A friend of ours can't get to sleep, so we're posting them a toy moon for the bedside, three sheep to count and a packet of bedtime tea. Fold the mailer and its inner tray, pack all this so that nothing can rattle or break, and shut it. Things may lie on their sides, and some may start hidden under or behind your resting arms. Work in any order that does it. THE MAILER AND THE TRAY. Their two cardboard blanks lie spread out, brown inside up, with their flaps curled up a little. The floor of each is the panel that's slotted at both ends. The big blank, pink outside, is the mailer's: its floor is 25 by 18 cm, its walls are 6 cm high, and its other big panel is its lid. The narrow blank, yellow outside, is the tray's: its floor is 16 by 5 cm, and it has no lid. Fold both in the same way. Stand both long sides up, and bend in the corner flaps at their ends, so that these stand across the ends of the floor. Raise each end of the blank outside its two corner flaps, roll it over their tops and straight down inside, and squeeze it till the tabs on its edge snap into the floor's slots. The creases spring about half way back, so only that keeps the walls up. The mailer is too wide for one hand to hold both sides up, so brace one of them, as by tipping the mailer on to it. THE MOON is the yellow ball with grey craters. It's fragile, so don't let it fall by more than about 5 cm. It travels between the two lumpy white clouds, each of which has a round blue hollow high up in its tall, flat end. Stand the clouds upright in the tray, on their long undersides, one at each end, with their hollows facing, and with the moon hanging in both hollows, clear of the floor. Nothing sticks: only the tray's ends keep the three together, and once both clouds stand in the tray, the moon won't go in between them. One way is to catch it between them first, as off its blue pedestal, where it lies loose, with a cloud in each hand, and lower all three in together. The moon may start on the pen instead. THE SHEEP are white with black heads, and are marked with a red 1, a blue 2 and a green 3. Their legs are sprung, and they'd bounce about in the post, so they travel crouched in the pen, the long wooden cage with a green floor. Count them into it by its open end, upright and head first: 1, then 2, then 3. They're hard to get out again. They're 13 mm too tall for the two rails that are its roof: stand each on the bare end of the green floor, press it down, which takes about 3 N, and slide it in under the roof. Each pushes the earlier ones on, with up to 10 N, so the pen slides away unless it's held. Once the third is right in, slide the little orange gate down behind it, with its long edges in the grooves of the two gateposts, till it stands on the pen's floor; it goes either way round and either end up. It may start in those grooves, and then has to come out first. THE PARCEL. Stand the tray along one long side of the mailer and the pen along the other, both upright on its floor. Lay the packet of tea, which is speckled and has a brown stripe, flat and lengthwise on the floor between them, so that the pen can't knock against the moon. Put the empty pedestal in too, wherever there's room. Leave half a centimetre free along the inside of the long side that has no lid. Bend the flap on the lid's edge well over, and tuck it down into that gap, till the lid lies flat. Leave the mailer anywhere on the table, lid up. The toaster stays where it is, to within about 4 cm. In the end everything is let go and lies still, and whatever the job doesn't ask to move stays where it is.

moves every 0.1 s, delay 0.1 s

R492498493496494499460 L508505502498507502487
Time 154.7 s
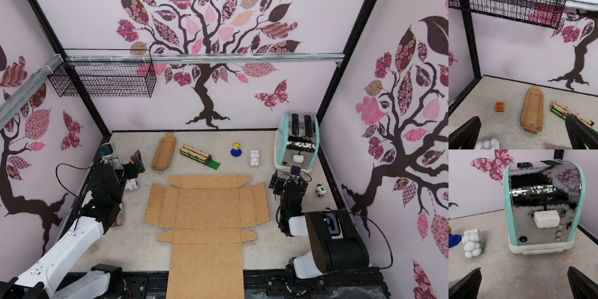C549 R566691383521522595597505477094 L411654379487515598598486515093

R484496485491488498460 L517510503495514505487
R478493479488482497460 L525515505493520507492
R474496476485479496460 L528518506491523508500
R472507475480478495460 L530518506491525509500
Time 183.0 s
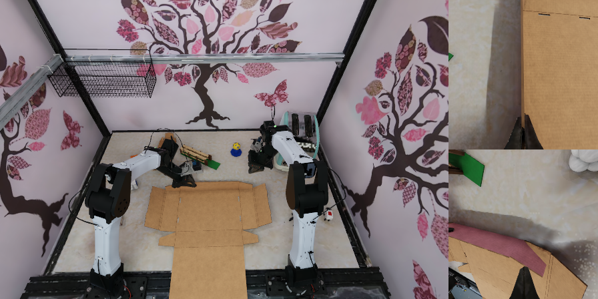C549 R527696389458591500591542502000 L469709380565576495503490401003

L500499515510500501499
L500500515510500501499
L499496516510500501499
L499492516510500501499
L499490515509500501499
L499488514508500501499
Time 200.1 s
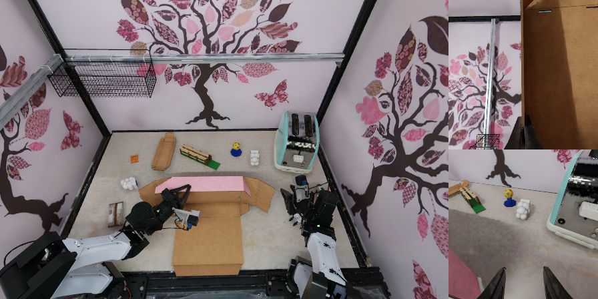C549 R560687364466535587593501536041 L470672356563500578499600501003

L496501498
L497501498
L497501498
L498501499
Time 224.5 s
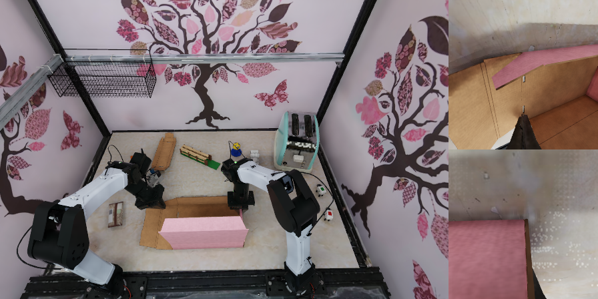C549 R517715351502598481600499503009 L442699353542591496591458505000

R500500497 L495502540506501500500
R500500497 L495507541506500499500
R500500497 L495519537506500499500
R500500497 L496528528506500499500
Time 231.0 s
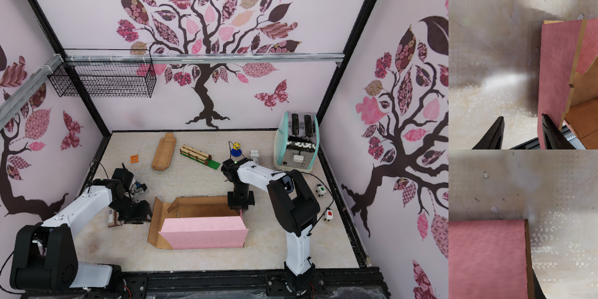C549 R517715350502598481600499503009 L431703338534594500594466500042

R500500497 L505503504499495497500
R500500497 L493517504500496496500
R500500498 L494530505500497496500
R500500497 L499537506501499497500
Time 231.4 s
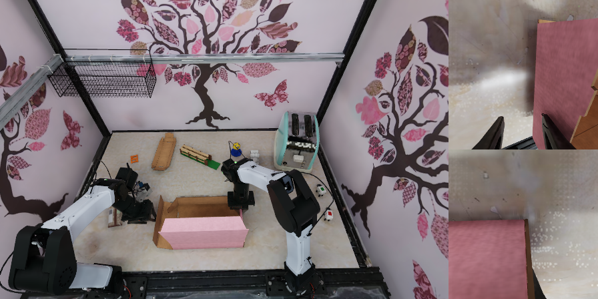C549 R517715350502598481600499503009 L430709337536593498593464505042

R500500497 L511527509502501498500
R500500497 L519515512504501498500
R500500497 L525502514505500498500
R500500497 L526498511503498498500
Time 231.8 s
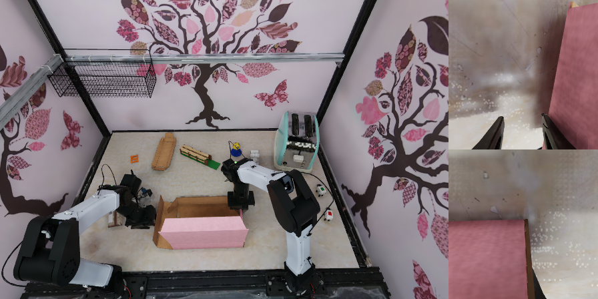C549 R517715350502598481600499503009 L433713337535593499593465502042

R500500498 L520497509502498497500
R500500498 L519495509501498497500
R499500498 L518493510502498497500
R499500498 L520491510502499497500
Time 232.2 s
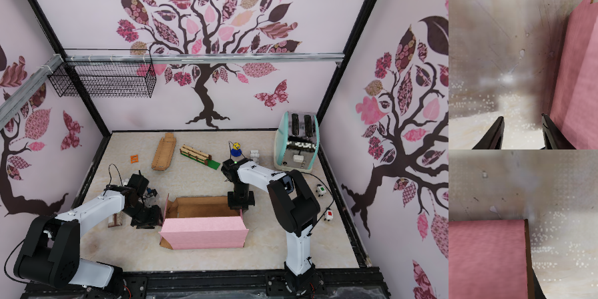C549 R517715350502598481600498503009 L438713337535594498594465503042

R499500498 L518492510502499496500
R499500498 L516492511502498496500
R499500498 L516493511502498495500
R499500498 L517492511503499494500
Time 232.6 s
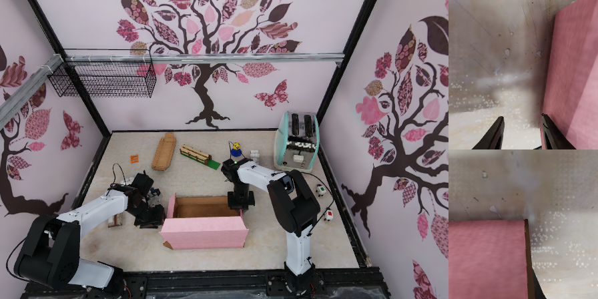C549 R517715350502598481600498503009 L441712337535594498594465504042

R499500498 L518492511503499494500
R499500498 L517492511503499494500
R499500498 L515493511503500494500
R499500498 L512493511503500494500
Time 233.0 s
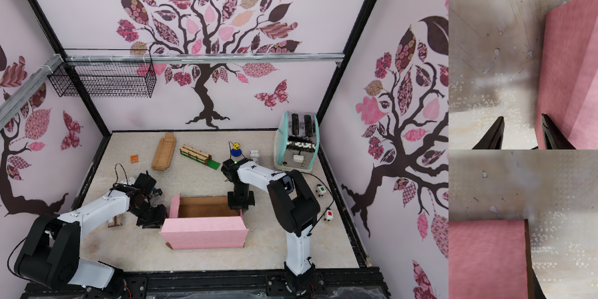C549 R517715350502598481600498503009 L443712337536593499593464504042

R499500498 L511493512503500495500
R499500498 L511493511503500495500
R499500498 L511493512503500495500
R499500498 L511493512503500495500
R499500498 L511493511503500495500
R500500498 L511493512503500495500
R499500498 L511493512503500495500
R499500498 L511493512503500495500
R499500498 L511493512503500495500
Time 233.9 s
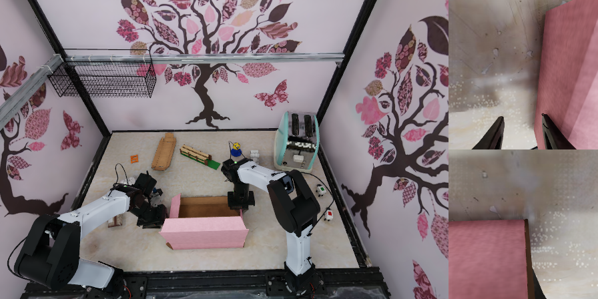C549 R517715350502598481600498503009 L443712337537593498593464505042

R499500498 L511493511503500495500
R499500498 L509494511503500495500
R499500498 L507494510503500496500
R499500498 L507494510503500496500
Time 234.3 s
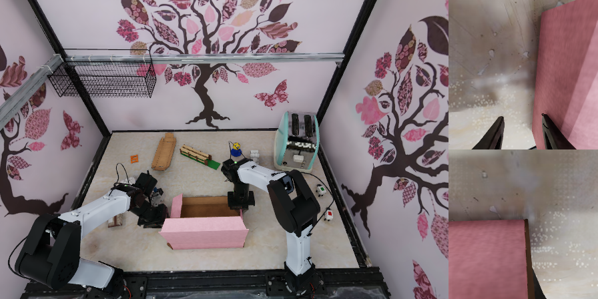C549 R517715350502598481600498503009 L444712337537593498593463504042

R499500498 L507494510503500496500
R499500498 L507494510503500496500
R499500498 L507495510503500496500
R499500498 L506495509503500497500
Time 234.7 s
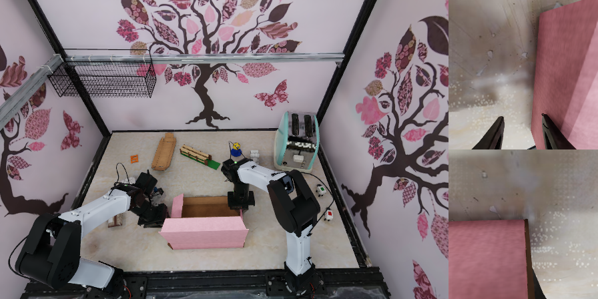C549 R517715350502598481600498503009 L445711338539592499592461504042

R499500498 L504497507503500498500
R499500498 L502499506
R499500498 L502499505
R499500498 L502499505
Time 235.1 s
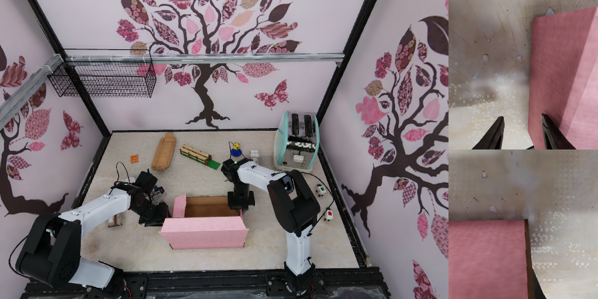C549 R517715350502598481600498503009 L445711338539592499592461504042

R499500498 L502499505
R499500498 L502499505
R499500498 L499493505502500494511
R499500498 L495487505502500490511
L496481503502501486506
R499500498 L500476501503502483500
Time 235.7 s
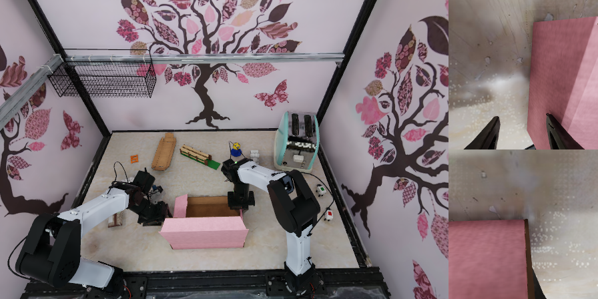C549 R517715350502598481600498503009 L444709340546589501589454506052

R499500498 L507479496502503487500
R499500498 L512484492500503491500
L516494490498502496500
L517500491497501499500
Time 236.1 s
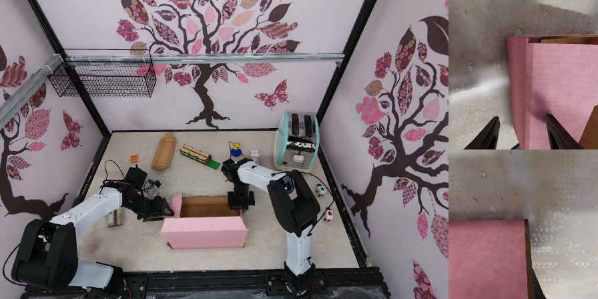C549 R517715350502598481600498503009 L449702342558581503581442501052

R499500498 L519503491497500501500
R499500498 L519504492497499502500
L511509493496498510500
R499500498 L503514495496497518500
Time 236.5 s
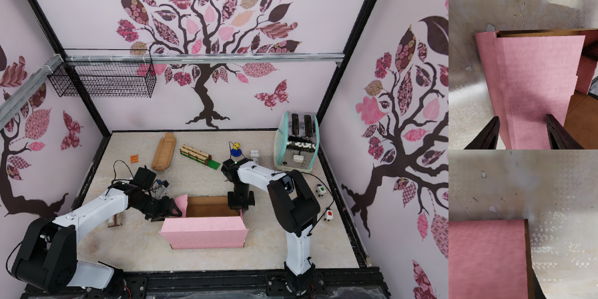C549 R517715350502598481600498503009 L456701341559581502581441499052

L496519497496496525500
R499500498 L495521497497497528500
L494523496498498529500
L493523496498498530500
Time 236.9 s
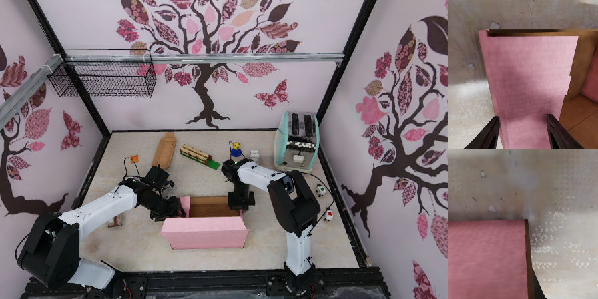C549 R517715350502598481600498503009 L457704341539592502592461502052

L491524495498498530500
L489523495498498528500
L488520495498499522500
L486517495498499517500
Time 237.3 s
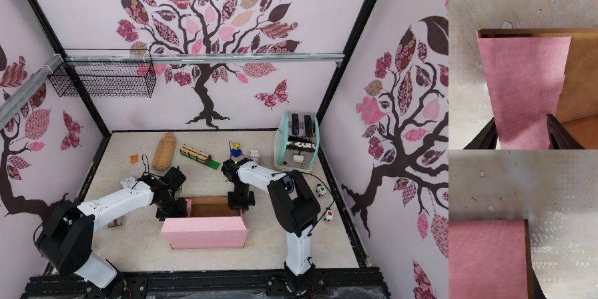C549 R517715350502598481600498503009 L458708341516599501599484503053

L484515495498499514500
L482515495499499514500
L481516495499499515500
L480514495499499514500
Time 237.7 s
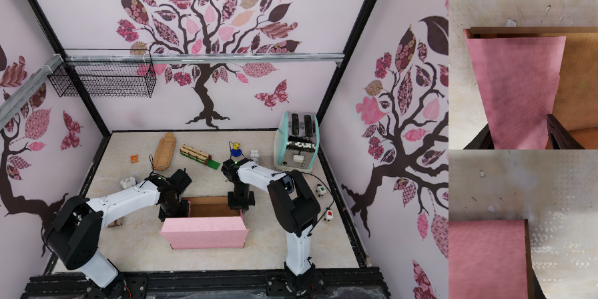C549 R517715350502598481600498503009 L458711341510599501599490503053

L480512495498499513500
L481509495498499511500
L482508495498500511500
L482507494499500511500
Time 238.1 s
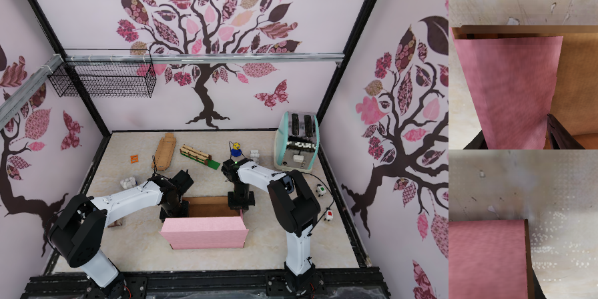C549 R517715350502598481600498503009 L458711341509600500600491503053

L481507494499500511500
L481507494499500510500
L481507494498500510500
L481507494498500510500
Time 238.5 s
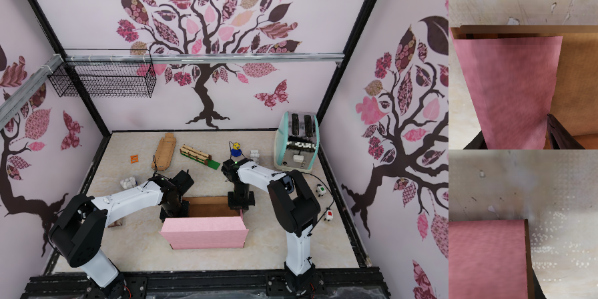C549 R517715350502598481600498503009 L458712341509600500600491503053

L481507494499500510500
L482507494499500510500
L481507494498500510500
L481507494498500510500
L481507494499500510500
L482507494499500510500
L481507494498500510500
L481507494498500510500
L482507494499500510500
L481507494499500510500
L481507494498500510500
L481507494498500510500
L482507494498500510500
L482507494499500510500
L481507494499500510500
L481507494498500510500
L481507494498500510500
L478507494498500510460
L476507494498500510460
L479506495499500508460
L488505496500501504479
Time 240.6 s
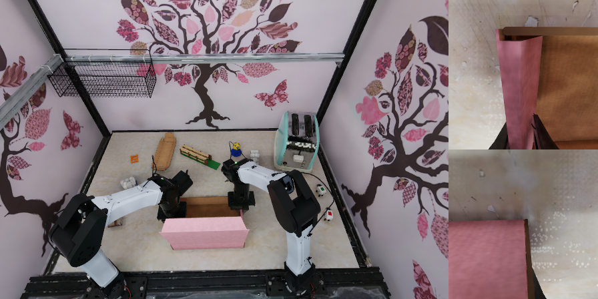C549 R517715350503598481600498503009 L453712341501600499600499504011

L494505496500501502491
L495505496500500501493
L496505496500500501493
L495505496500500501493
